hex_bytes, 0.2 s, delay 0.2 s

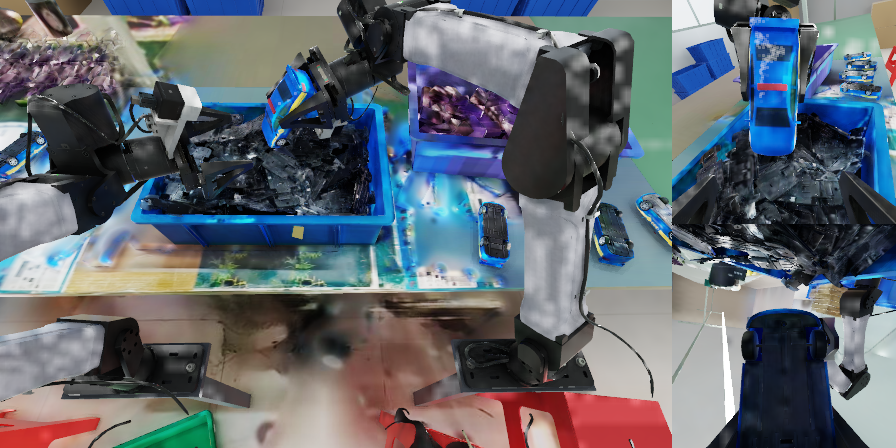R -80 310 410, -90 23 -37, 42 22 -88, 49. L -156 343 375, 87 16 47, 44 22 -87, 92. Camera 556, 1 84 54, 100 -1 0

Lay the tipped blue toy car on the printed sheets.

8077F7800804807803EDE7F27F98A97FA80D7F7000
